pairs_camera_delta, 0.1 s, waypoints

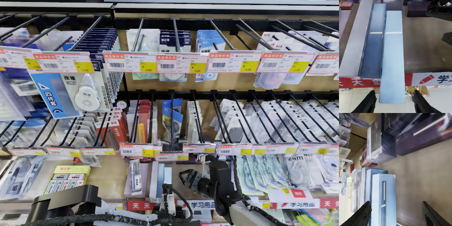R 71 261 722, -56 2 83, 70 54 47, 73. L -6 341 660, 0 -2 100, 100 1 0, 53. Camera 749, 1 -73 -69

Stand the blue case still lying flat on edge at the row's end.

R: position x=+0 y=+1 z=+0 rotation rx=-0.2 ry=-0.4 rz=+0.2 grip=+1 | L: position x=-2 y=+22 z=-19 rotation rx=-0.6 ry=+0.0 rz=-0.1 grip=-4
